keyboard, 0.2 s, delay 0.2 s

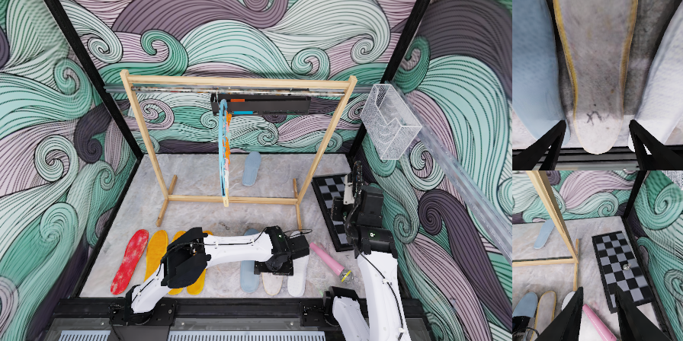R 277 623 405, 7 58 81, 100 1 -9, 39. L 56 848 261, 0 100 6, 100 0 -5, 85. Camera 877, 0 76 65, 100 1 0

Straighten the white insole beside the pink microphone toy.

L> a26 r9 s1 i1
